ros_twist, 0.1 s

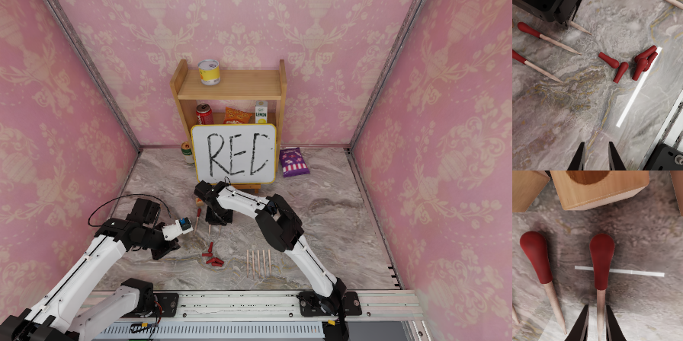R 291 90 15, 3 13 -99, -1 -99 -13, 16. L 166 216 111, 18 -35 -92, -89 -46 0, 22. Camera -122 -64 874, 63 0 -78, -1 -100 -1

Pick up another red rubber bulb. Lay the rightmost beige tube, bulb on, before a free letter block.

right_twist: {linear: {x: 0.002, y: 0.001, z: 0.009}, angular: {x: 0.00, y: 0.00, z: 0.00}}
right_gripper: {position: 0.020}
left_twist: {linear: {x: 0.000, y: 0.000, z: 0.000}, angular: {x: 0.00, y: 0.00, z: 0.00}}
left_gripper: {position: 0.022}
